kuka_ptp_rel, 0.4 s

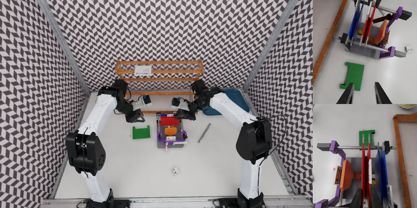R joints 22 117 105 -58 -41 -62, 388 -33 168, -1 71 -71, 100 1 0, 14. L joints -10 106 101 -73 34 60, 367 148 196, 7 -58 -81, -96 -26 11, 33. Camera -104 64 875, 64 1 -77, -1 -100 -2

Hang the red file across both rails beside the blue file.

R: PTP_REL {A1 -0.05, A2 -0.20, A3 -2.56, A4 1.88, A5 0.00, A6 -0.04}
R: GRIP(0.0)
L: GRIP(33.5)
